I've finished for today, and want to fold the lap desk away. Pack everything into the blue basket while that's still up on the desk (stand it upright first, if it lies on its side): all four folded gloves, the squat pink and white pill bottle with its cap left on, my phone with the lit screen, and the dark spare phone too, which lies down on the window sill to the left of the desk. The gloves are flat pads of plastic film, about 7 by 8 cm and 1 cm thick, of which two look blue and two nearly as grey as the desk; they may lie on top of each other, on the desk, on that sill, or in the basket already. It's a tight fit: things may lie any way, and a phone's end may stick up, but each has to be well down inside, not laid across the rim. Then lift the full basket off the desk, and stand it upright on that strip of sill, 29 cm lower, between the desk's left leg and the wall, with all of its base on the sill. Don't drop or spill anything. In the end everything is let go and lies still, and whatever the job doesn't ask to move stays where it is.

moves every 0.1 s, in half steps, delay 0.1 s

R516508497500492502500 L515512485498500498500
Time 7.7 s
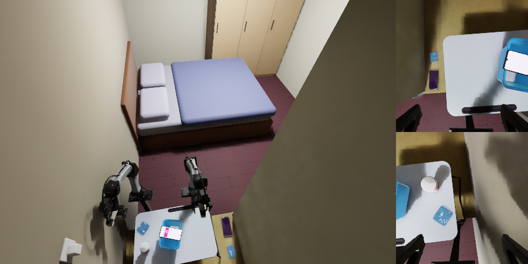C548 R365824345500588452400497493093 L505822361509587452401504489093

R533516495500482502500 L530526470496500498500
R571536492502462504500 L556564452498498498500
R597548492502446506500 L579594440502496498500
R629562490501430508500 L592620431504498498500
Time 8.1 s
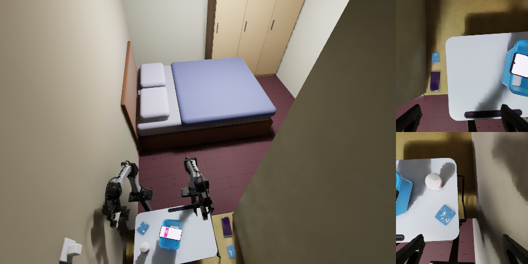C548 R372829344505589454402496482093 L509828358510588453401504487093

R645568489499420508500 L596626423504500498500
R655572488500414506500 L598624422502500500500
R660578485502410506500 L601622420502500500500
R660584481506410506500 L600624424502500500500
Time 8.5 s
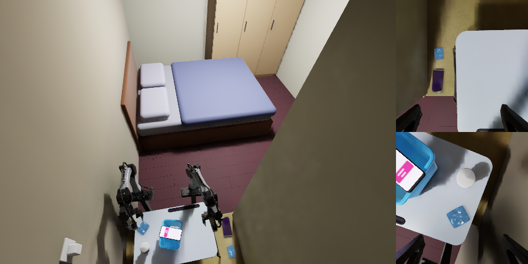C548 R392839344517591461415493448093 L523848350511591461401504484093

R662586483506410504500 L598626426502500498500
R652580486506416502500 L600628428502500498500
R645568489504420500500 L602624424502500498500
R625546488500432498500 L608620422498498496500
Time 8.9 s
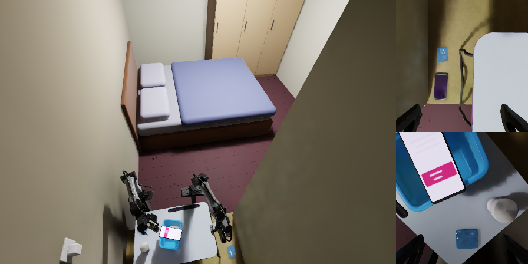C548 R420858342527594481452496412093 L539875338509594468402503481093

R607532490500442496500 L610618424494498494500
R577518496500458496500 L599630446495498492500
R554512500502468496500 L589642461495500492500
R532504505502480496500 L574654484496502494500
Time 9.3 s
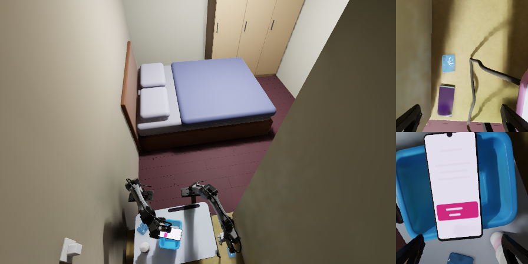C548 R435865340530595489477496403093 L554898329510595470402504479093

R517498507502486496500 L567660495496502496500
R511496509502492496500 L562662501
R509496509504494498500 L560664503496502498500
R509496509504494498500 L556662498494502498500
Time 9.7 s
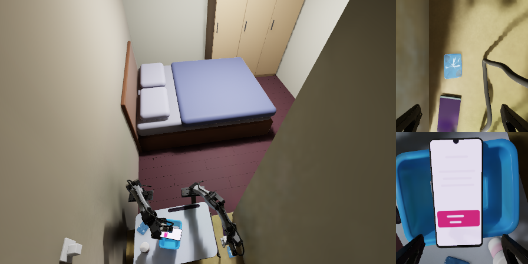C548 R437865340531594490482495402093 L562926331510596472402504478093

R509496509504494498500 L553660494494504498500
R507500511504496498500 L539640489494504498500
R503504510 L527622484494504500500
R502504506 L515584483494504500500
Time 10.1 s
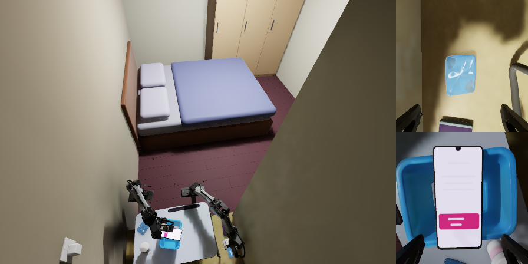C548 R439864340533594490484495401093 L569953332511596473403506478093

R498504504 L509558483494504502500
R498504502 L505530488496502502500
L501516492
L496510498
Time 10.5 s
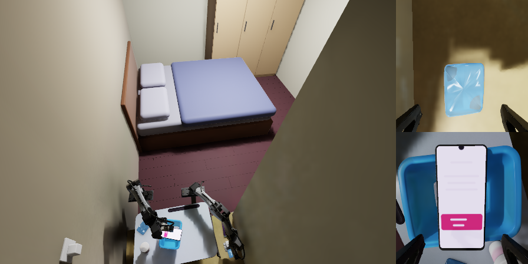C548 R439865340533594492484497401093 L571961330513595471403507479093

L494510502
L494510502
L492510501
L492512503
L492510505
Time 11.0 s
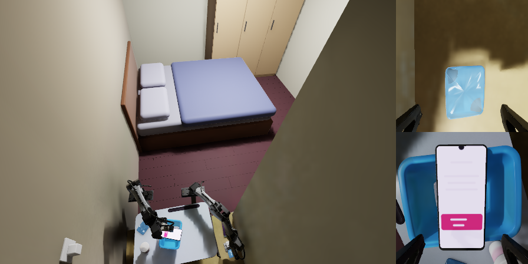C548 R439865340533594492484497401093 L571961329513595470402507479093

L494508506
L498502504
hold
hold
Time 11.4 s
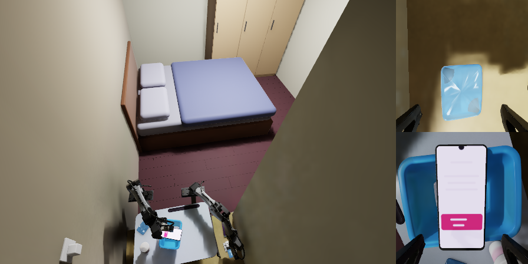C548 R439865340533594492484497401093 L570963329511595470402505479093

hold
R502510498 L502510500
R506520498 L504520496
R508534501 L502534494
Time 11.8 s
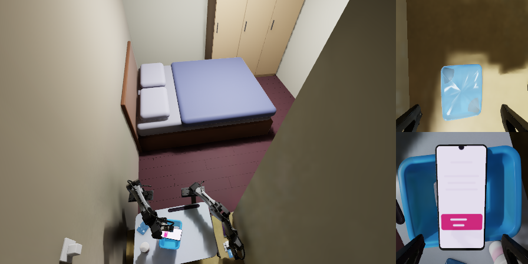C548 R439865340533594492484497401093 L570963329511595470402505480093

R510550503 L498544498
R510550501 L496542500
R510542497 L496534500
R506530494 L496522498
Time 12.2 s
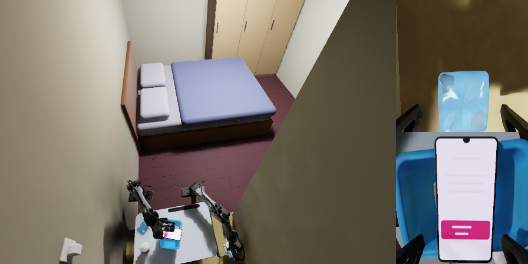C548 R440870341532594493485498401093 L571969329511595470402505480093

R504522494 L498516496
R502518496 L498512496
R502516498 L496514498
R500516500502502502461 L494510500500502500460
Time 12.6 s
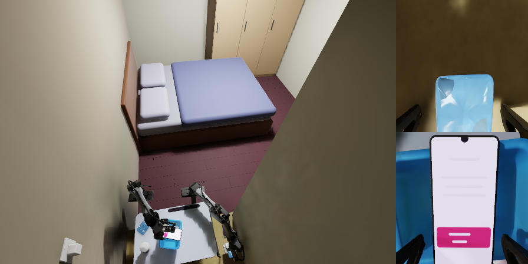C548 R441872341533594492485497401093 L571972328511595470402505480093

R500518500502502502461 L494510502500502500460
R500516502502502502479 L494508502500500500477
R498514502502502502482 L494508502500500500494
R498516504504502502482 L496508502500500500494
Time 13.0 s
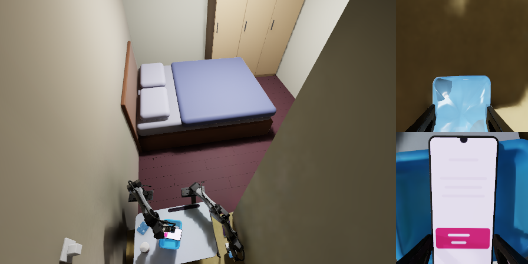C548 R441872340533594492485496401074 L571972328511595470402505480058

R496518504504502502482 L496508502500500500494
R496500504506506502490 L494486502500500500504
R498482504506512502490 L494464504
R500468506512536503490 L486416503
R504456506516558505490 L480366498
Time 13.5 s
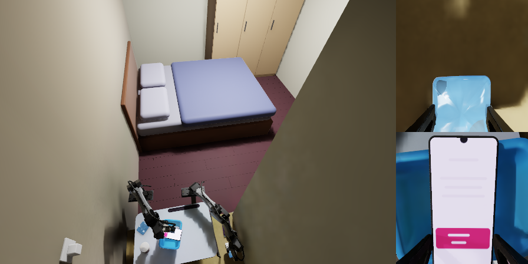C548 R440872341532594493483498402074 L570972329511595470402505480058

R509456511517580507490 L479316482498500498500
R515460513517594509490 L485282463494498494500
R513472517521604512490 L475272458492498493500
R511480519523610514490 L456286470498498496500
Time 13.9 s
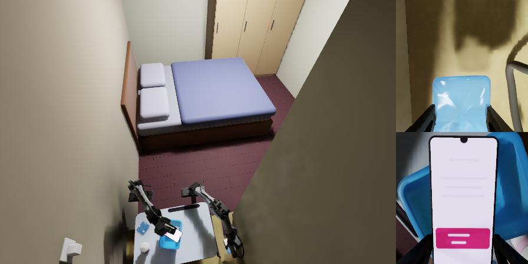C548 R442866344525596492451505413074 L565950331508595471402503480058

R507482517521614516490 L442304493504500500500
R505482516521614518490 L437314511508502503500
R505480514517610517490 L434316525508508503500
R505478512515606517490 L431314531508514501500
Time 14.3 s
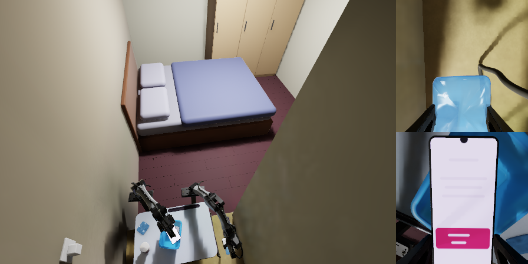C548 R445865348515599494419509443074 L559923326509595469402503483058

R503480510513592515490 L433314533506520498500
R503482508511578515490 L433318533504526498500
R495486508507562513490 L437342533502526498500
R492488505505548512490 L445362532502526498500
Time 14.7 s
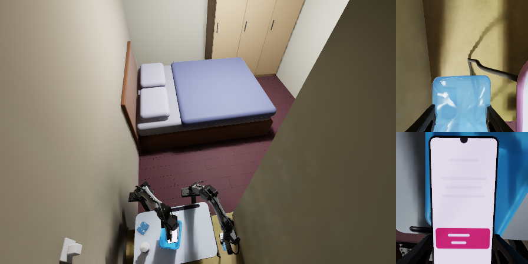C548 R449862350507600498402507483074 L551896328507595468401505491058

R488490503501532510490 L456390523500522500500
R488490499497520508490 L465410515498518500500
R488492497496510506490 L475436510498512500500
R490494495494506506490 L481450507498508498500
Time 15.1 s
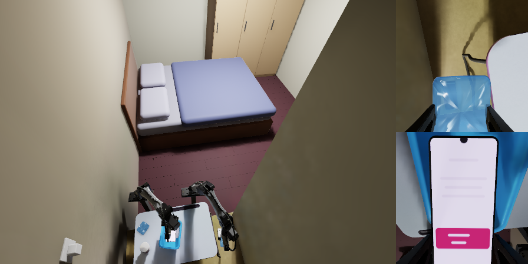C548 R450862352504600501400504502074 L545882332503595469400504501058

R491494493494504506490 L486456501496504498500
R491494493494504506490 L490456497494504496500
R492494493494502504490 L492456495492504495500
R494494496 L492454495492502495500
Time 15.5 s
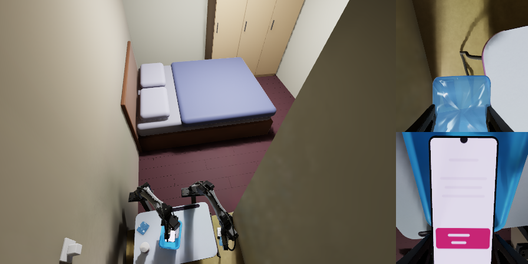C548 R449862351502600500400502504074 L544881333502596471400503503058

R498494496 L494458494492502495500
R500494498 L496470496494502496500
R500494500 L498488498
R500494500 L500504502
